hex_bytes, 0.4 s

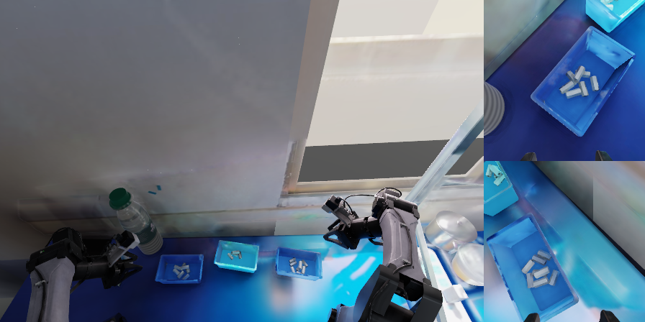R 265 702 365, -57 77 28, 61 17 77, 39. L -340 719 281, 58 73 37, 60 -8 -79, 39. Camera 892, -2 71 70, 100 2 0

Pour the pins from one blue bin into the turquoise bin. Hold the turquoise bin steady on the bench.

7528069329498446679567BF9299B26D68909DB951
